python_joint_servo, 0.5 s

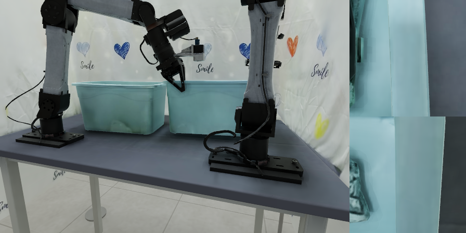R joints -7 82 75 -78 -6 -11, 257 -325 166, 10 9 -99, 8 -99 -9, 13. L joints -68 100 88 -51 8 17, 136 -96 170, 4 -46 -89, -100 -6 -2, 14. Camera -478 -276 214, 93 31 -21, 32 -95 0
right.servo_j([-0.128, 1.436, 1.305, -1.353, -0.101, -0.200])
right.gripper.move(0.013)
left.servo_j([-1.194, 1.748, 1.537, -0.897, 0.135, 0.288])
left.gripper.move(0.014)

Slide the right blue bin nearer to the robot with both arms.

right.servo_j([-0.148, 1.339, 1.203, -1.268, -0.099, -0.219])
right.gripper.move(0.000)
left.servo_j([-1.229, 1.706, 1.477, -0.839, 0.093, 0.253])
left.gripper.move(0.000)
